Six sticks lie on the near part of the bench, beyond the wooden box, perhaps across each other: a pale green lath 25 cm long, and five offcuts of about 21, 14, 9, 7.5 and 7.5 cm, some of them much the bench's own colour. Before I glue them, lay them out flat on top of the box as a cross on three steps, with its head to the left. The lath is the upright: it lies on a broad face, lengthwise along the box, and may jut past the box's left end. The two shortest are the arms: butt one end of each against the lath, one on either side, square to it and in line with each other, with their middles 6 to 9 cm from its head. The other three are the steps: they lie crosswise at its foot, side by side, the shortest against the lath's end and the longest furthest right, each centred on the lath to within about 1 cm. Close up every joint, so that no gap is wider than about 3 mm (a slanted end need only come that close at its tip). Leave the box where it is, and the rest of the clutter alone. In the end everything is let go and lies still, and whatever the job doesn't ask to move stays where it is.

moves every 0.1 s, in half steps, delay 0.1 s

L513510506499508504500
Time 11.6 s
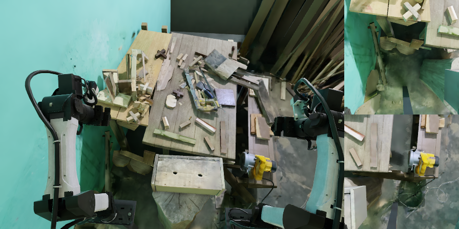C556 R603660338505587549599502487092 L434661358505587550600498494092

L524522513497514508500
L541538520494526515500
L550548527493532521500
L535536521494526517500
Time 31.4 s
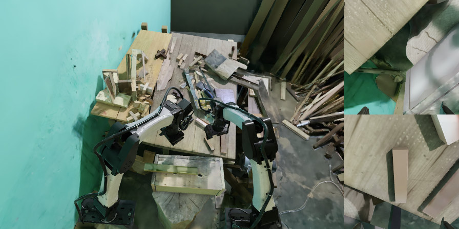C556 R559743376493600502594506534065 L506720365502599511564507424060

L485538577509442505500
L482544575509442505500
L480548573509442505500
L482552573509442505505
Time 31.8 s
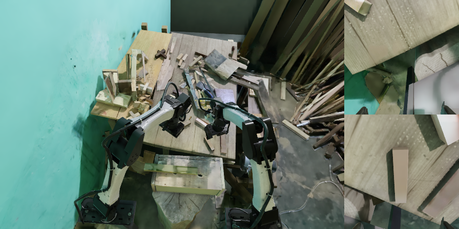C556 R559743376493600502594506534065 L504723377499599515583509444061

L484554575511440505505
L485554577512440502500
L483556577512440502500
R500518500 L483556577512440502500
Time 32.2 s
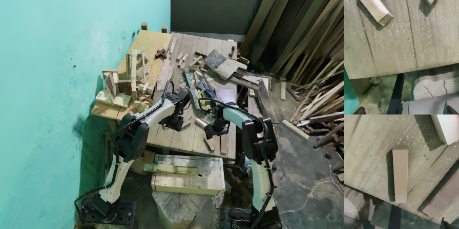C556 R559743376493600502594506534065 L503729389496598518596509473066

R498538502 L480558575512440502500
R496564503 L480558572512444502500
R497578496 L478554562510448503500
R499572490 L479548551508456503500
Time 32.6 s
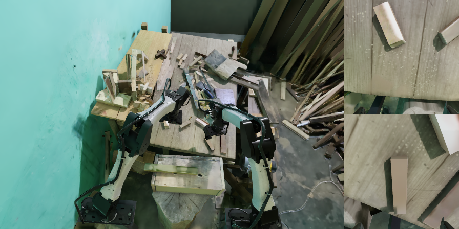C556 R558748378492600504594506534065 L502734399493597522600508496066

R500564484494500501500 L480544543506462503500
R500554484 L481542537505468505500
R501548482 L480542533505472505500
R501544480 L478542527503476508500
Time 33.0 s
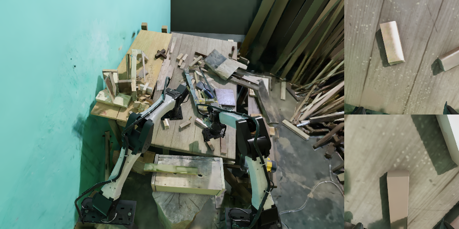C556 R557757379492600504594506534065 L501736406493597525599504513066

R501538480 L477540523503478508500
R499530480 L476536517501484508500
R499528482 L476536516501486508500
R499530482 L478536517501486508500
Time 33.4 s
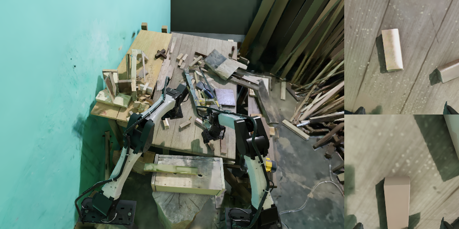C556 R557760379492600504594506534065 L501738408492596526598502521066

R499532482 L478538517501486510500
R501532482 L478540517501486510500
R501526482 L478538513499488510500
R501520480 L477536509499492510500
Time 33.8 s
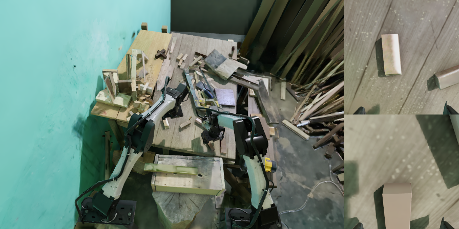C556 R557763379492600504594506534065 L501738410491596527597502526066

R501516482 L477532509499494510500
R499516482 L475532506497494510500
R499516482 L475532506497494510500
R501516482 L477534507499494510500
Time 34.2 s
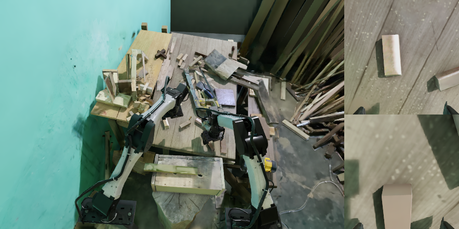C556 R557763378492600504594506535065 L500738410491596527596502527066

R502512484 L480530505499496508500
R501506490 L486518500499498506500
R499502496 L494508499
L498506498
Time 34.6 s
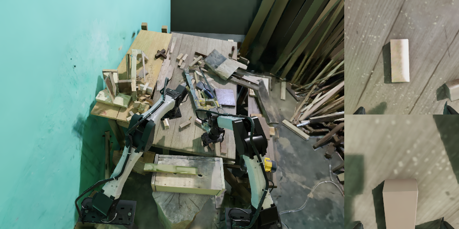C556 R557765376492600502594507535065 L497742411487596526596506529066

L499506496
L499506496
L499506496
L502504498
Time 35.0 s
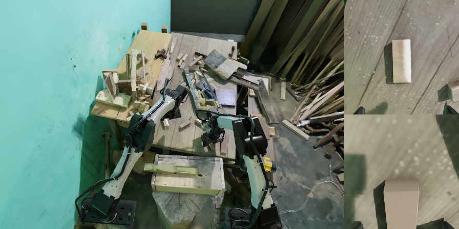C556 R557765376492600502594507534064 L497742411486596526596506529066

hold
hold
R500500502500500500460
R500500502500500500460
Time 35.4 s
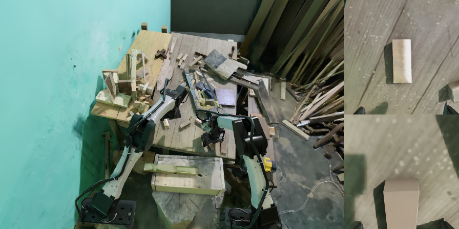C556 R557765376492600502594507534054 L497743411486596526596506529066

R500500502500500500465
R500500502500500500483
R500500502500500500488
R500500502500500500488
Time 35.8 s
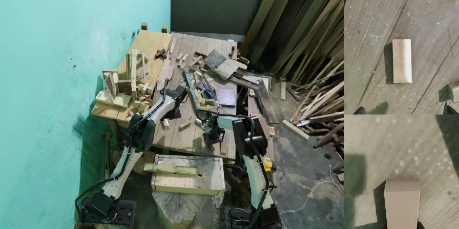C556 R557765376492600502594507534021 L497743411486596526595506529066

R500498502500500500488
R500476502
R500452502
R499412504
R495372509506502501490
R486338512514508502490
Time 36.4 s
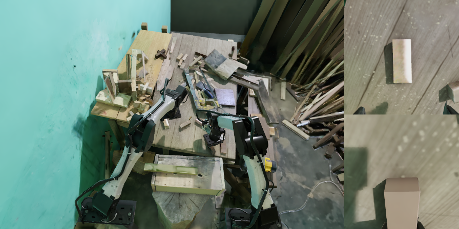C556 R558762372494600494594508533021 L497743411486596526595506529066

R477322507520516501490
R470326490518522499490
R473340469512526498490
R476364443508530497490
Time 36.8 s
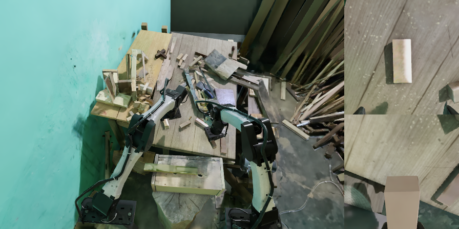C556 R555739369493600498596507527021 L497743411486596526595506529066

R478378428507532495490
R477406420507532495490
R479428422507530495490
R483448422505528493490
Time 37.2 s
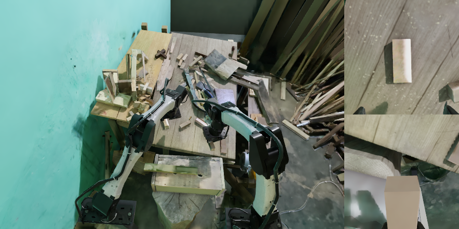C556 R549723358494600500599506515021 L497743411486596526596506529066

R495462448503522494490
R494472446505520495490
R493478436505520495490
R485480421507522495490
